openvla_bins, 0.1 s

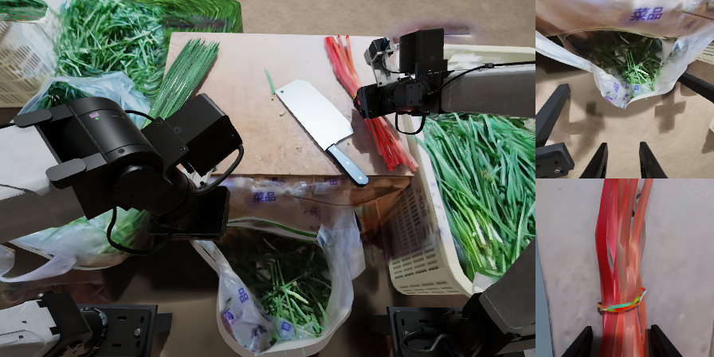R 234 -184 672, -18 -20 96, 96 -27 13, 52. L -86 79 446, 20 45 87, 98 -2 -21, 30. Camera 561, 0 -41 -91

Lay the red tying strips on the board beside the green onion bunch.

128 125 122 128 128 128 60 116 127 126 133 130 137 82
